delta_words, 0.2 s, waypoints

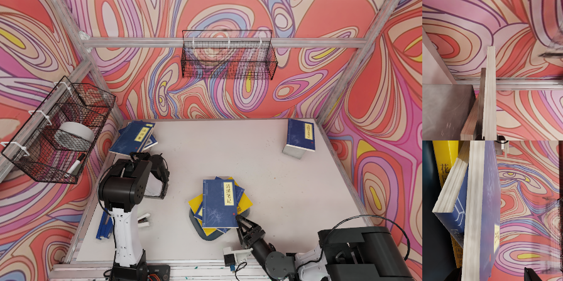R 97 693 204, -54 11 83, -4 -99 11, 46. L -344 690 483, -82 2 57, -2 -100 0, 10. Camera 798, 0 77 64, 100 0 0

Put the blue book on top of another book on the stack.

R right 7 down 9 near 7 tipright 2 open 1 L left 1 up 16 near 1 tipaway 0 close 10
